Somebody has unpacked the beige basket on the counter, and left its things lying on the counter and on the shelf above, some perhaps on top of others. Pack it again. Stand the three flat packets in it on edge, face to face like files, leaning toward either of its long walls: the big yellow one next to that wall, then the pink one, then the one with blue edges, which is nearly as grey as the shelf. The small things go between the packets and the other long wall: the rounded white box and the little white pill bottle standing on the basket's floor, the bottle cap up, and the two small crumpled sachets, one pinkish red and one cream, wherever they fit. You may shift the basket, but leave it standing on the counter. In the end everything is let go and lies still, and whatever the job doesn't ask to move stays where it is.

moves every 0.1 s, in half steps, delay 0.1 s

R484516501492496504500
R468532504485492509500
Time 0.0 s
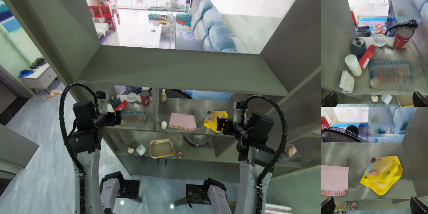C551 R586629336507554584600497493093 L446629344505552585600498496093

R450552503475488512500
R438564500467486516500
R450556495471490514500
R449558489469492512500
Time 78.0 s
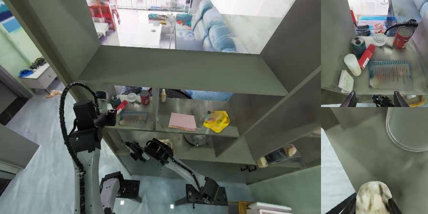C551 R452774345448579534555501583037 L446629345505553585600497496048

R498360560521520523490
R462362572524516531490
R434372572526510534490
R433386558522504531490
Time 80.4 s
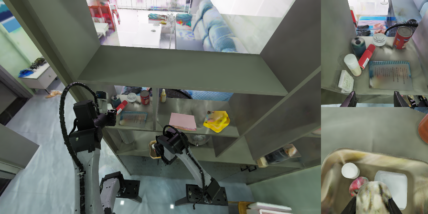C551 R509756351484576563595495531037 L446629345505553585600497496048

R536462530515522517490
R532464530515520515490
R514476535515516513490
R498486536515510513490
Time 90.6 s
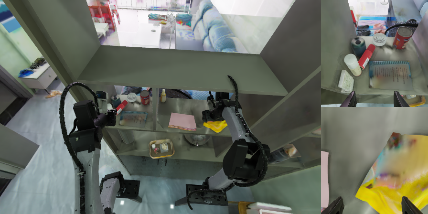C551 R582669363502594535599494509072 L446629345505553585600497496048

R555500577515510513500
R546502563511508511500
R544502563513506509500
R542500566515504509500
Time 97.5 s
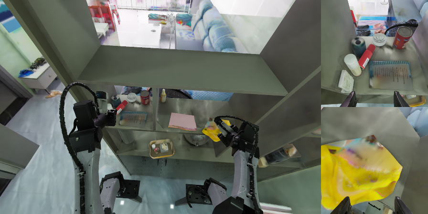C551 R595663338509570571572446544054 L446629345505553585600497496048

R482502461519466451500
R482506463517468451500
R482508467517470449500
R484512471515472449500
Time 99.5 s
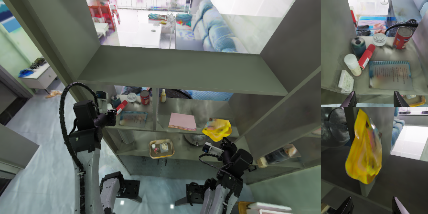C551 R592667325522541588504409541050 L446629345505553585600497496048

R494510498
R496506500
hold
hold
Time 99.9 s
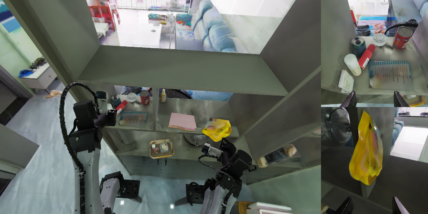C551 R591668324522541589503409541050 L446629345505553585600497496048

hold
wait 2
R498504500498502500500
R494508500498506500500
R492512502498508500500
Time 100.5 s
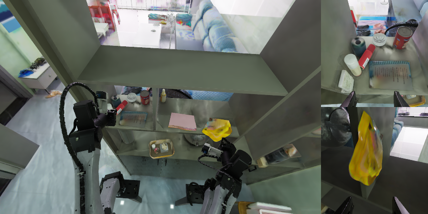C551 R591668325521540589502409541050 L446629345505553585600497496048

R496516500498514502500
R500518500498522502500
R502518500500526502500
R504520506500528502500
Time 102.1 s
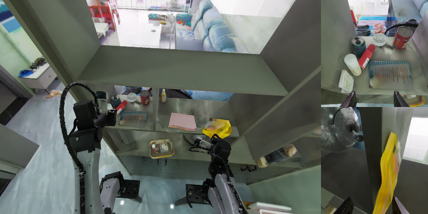C551 R589682337530545584507411545050 L446629345505553585600497496048

R515486513508506498500
R513488509506506500500
R512490505504506500500
R510492503504506500484
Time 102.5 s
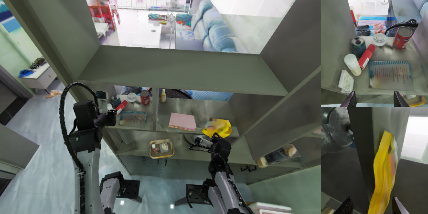C551 R589682338530543585507410543050 L446629345505553585600497496048

R510492501502506500484
R510492501502506500492
R510496501
R508496501
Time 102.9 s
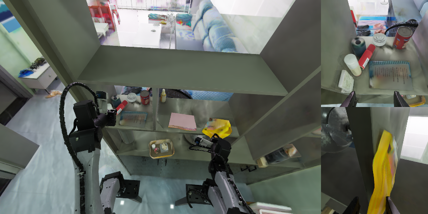C551 R590681339530543585507410543034 L446629345505553585600497496048

R506494502
R504480502
R502470502
R502456508502500500493
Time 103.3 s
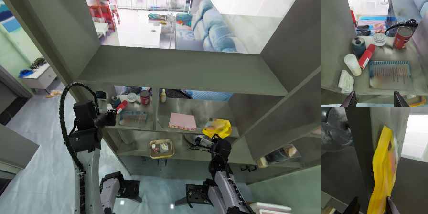C551 R590681338532543585508410542034 L446629345505553585600497496048

R503450510500500500493
R503454510496500500492
R501458510
R500470506
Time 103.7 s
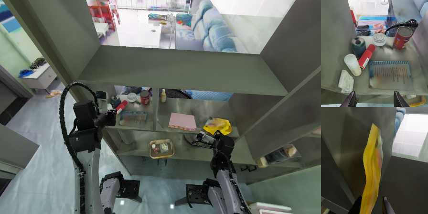C551 R591672341532540586508409540025 L446629345505553585600497496048

R498480504
R496494500494498500476
R496500498494498500476
R498502498496498500492
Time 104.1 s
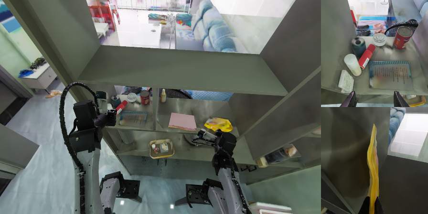C551 R592668342533540585508409540005 L446629345505553585600497496048

R496504498
R496504498
R496506498
R496506498
R496506498
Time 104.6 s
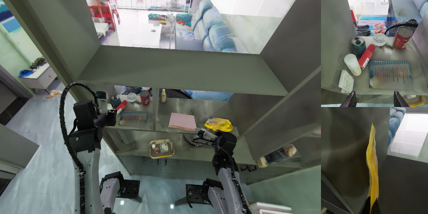C551 R592668342533540585508409540002 L446629345505553585600497496048

R498506498
R498506498
R498506498
R498506498
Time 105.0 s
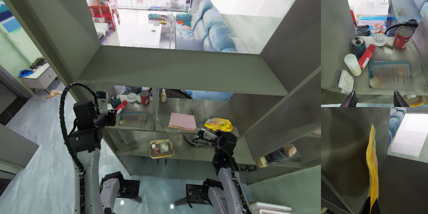C551 R592668342533541585508409541002 L446629345505553585600497496048

R500506498
R500506498
R500506498
R500506498
R500506498
R500506498
R500506498
R500506498
R500506498
R498506498
R500506498
R500506498
R500506498
R498506498
R500504498
R500504498
R500504498
R500504498
R500504498
R498486494
R497466488
R493450476494502502498
R490440471492502502498
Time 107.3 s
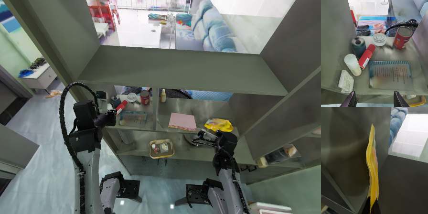C551 R591667340532543584508410543002 L446629345505553585600497496048

R484438465490502503498
R480438461492502504498
R477440455490504505498
R479444449490504505498
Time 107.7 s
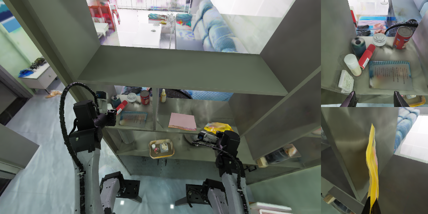C551 R588662333530553579509416553002 L446629345505553585600497496048

R478446443488504505498
R478448437490504505498
R476456433486502505498
R476460429484502505498
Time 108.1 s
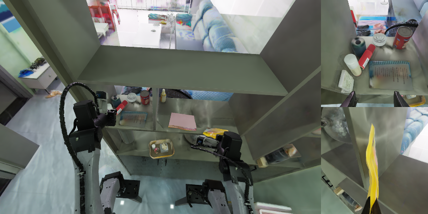C551 R583658323528563572509423563002 L446629345505553585600497496048

R470474434478498507498
R464484438474494508498
R458510465470490508498
R451532491466490506498
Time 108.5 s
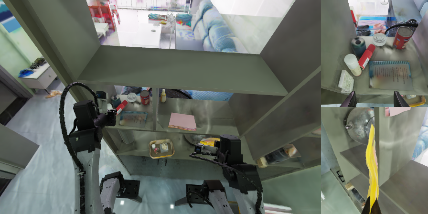C551 R577657312522575562506435576002 L446629345505553585600497496048

R449544519468492506498
R446542537476494505498
R445540548486496507498
R441540552494496506498
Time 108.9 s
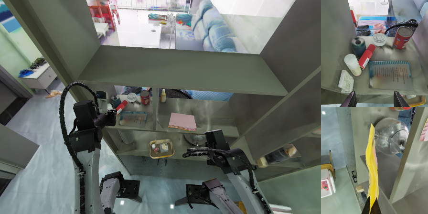C551 R569667310517589542498458591002 L446629345505553585600497496048

R437544556498496506498
R433546558500498506498
R447530555506500508498
R445530554508502507498
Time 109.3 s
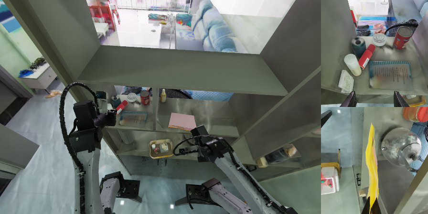C551 R560677314517594530492471595002 L446629345505553585600497496048

R439534552510500507498
R429546553508498507498
R443538548508500507498
R443536548512502507498
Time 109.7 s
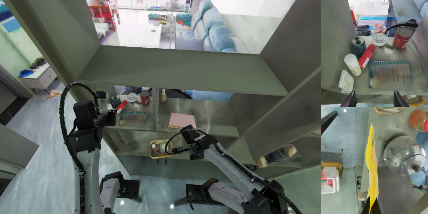C551 R553685317518595525488477597002 L446629345505553585600497496048

R435538546515502509498
R425552545512500507498
R440542540512502507498
R438540542515504509498
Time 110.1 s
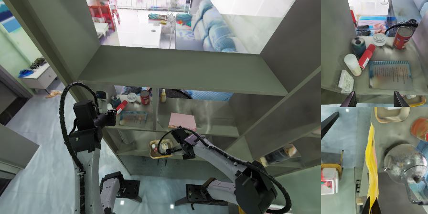C551 R546694319518596523485480597002 L446629345505553585600497496048

R432542542519504509498
R424554539517502509498
R436542536517502509498
R436542536519504511498
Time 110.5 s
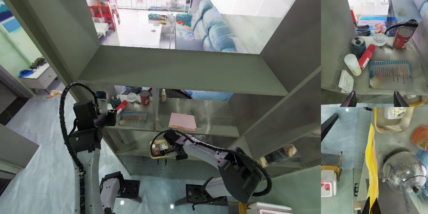C551 R538702321519595523483480596002 L446629345505553585600497496048

R432544534521504513498
R422556531519504511498
R434544530517504511498
R432542530519506515498
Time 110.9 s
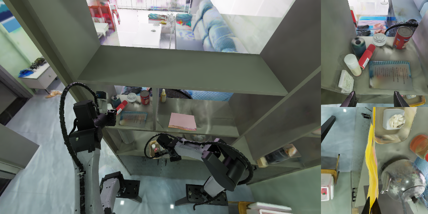C551 R531710322518595526482478596002 L446629345505553585600497496048

R424540535523506519498
R418546533525504518498
R426538531521504517498
R432528532521504519498
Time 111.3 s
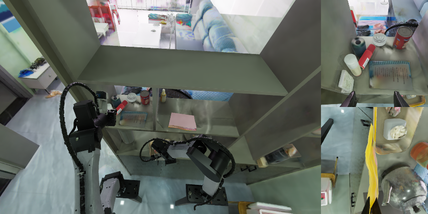C551 R524720321518594528481475595002 L446629345505553585600497496048

R434518536523506519498
R436516534521504519498
R440514532519504517498
R446510529517504517498
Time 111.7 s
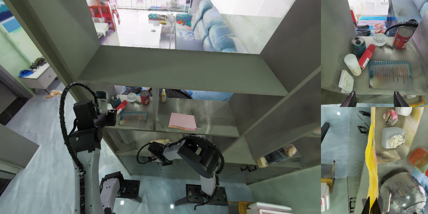C551 R519726322516594532482471594002 L446629345505553585600497496048

R452504529517504515498
R456504527517504515498
R455504525515504515498
R455506525515504515498
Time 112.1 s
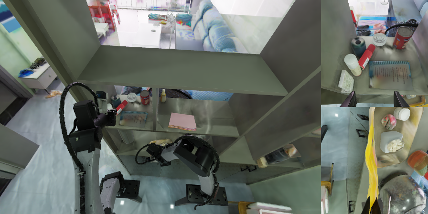C551 R517728322514593534483469593002 L446629345505553585600497496048

R457506523515504513498
R459502525515504513498
R461498524513504513498
R465494524513504513498
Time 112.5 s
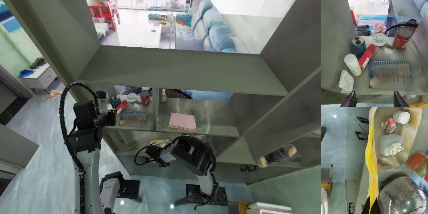C551 R515730322514593535483468593002 L446629345505553585600497496048

R467494524511504511498
R469494522511502511498
R469494522511502511498
R475494520509502509498
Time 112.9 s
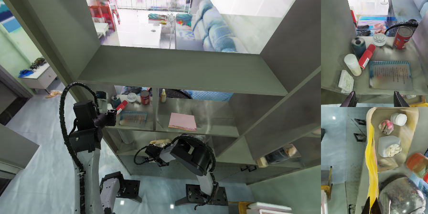C551 R514730323512592536484466593002 L446629345505553585600497496047

R483496513506502506498
R490498507
hold
hold
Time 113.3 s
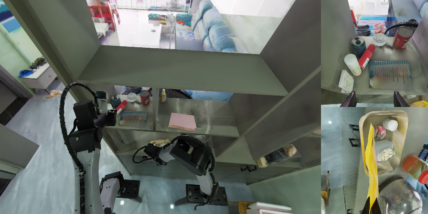C551 R511729325509591540486462591002 L446629345505553585600497496047

hold
hold
R502518504496498498498
R502536508490498499498
R503550512488498499498
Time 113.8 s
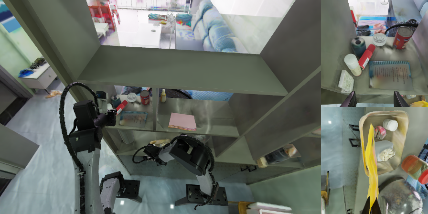C551 R511730325510591539486462592002 L446629345505553585600497496047

R499552514486496499498
R495550516486496501498
R491548517486494503498
R491544517486496503498
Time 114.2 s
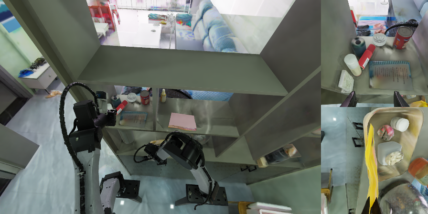C551 R512739327513593534485467593002 L446629345505553585600497496047

R493540514486496503498
R495528508488496503498
R494524506488496503498
R498520502488496503498
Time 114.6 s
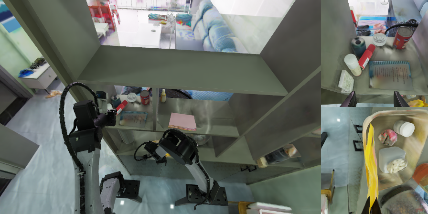C551 R511744330512594531485471595002 L446629345505553585600497496047

R498522504488496501498
R502520502488496501498
R502520502490496501498
R504520500490496501498
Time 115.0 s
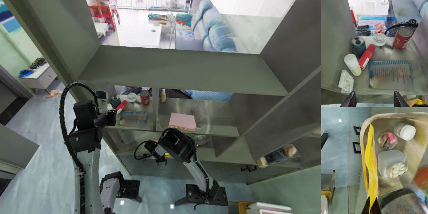C551 R510747332512595529485473595002 L446629345505553585600497496047

R504518500490498501498
R504514498490498501498
R504508496490498501498
R504506494492496500498
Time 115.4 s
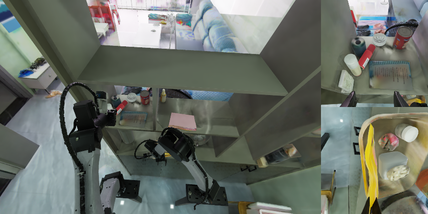C551 R510749333512595528485474595002 L446629345505553585600497496047

R504506494492496500498
R505506492492498500498
R505506492492498500498
R505506492494498500498
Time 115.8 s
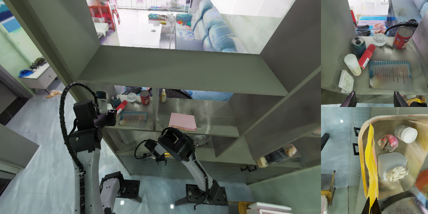C551 R509749333511595528485474595002 L446629345505553585600497496047

R503504492494498500498
R503504492
R503504492
R503504492
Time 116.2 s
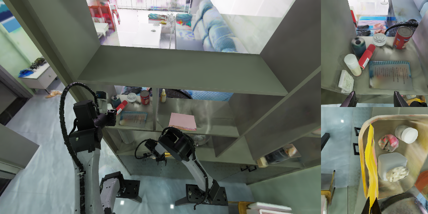C551 R510749333511596527484475595002 L446629345505553585600497496047

R503504492
R501504492
R501504492
R501504492
R501504492
R502504494
R502504494
R502504494
R502504494496500500522
R502504494496500500522
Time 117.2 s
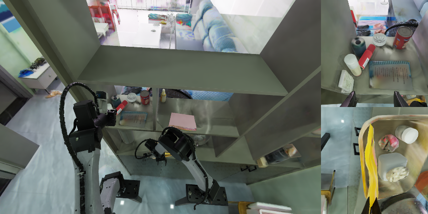C551 R509749333511596526483476596005 L446629345505553585600497496047

R504500498500500498516
R503492510508502498500
R501490516510502497500
R499490516510502497500
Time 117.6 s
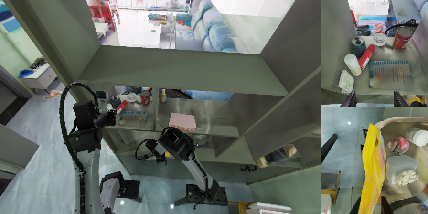C551 R510751330510597520484481597023 L446629345505553585600497496047

R489468517520500503500
R481448517528500506500
R483434509537502508500
R472422506543500513500
